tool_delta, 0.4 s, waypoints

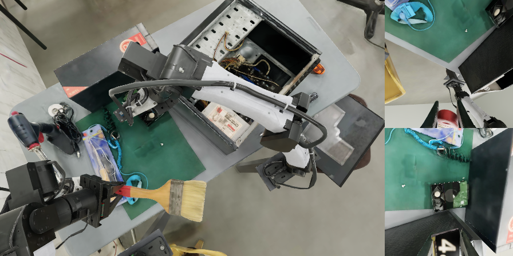R -119 573 200, -42 91 7, -56 -32 76, 30. L -179 553 -40, 45 86 23, 13 -32 94, 20. Camera 796, 0 98 20, 100 0 0

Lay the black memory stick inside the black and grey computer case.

R356460426508497501470 L500500500500500500480
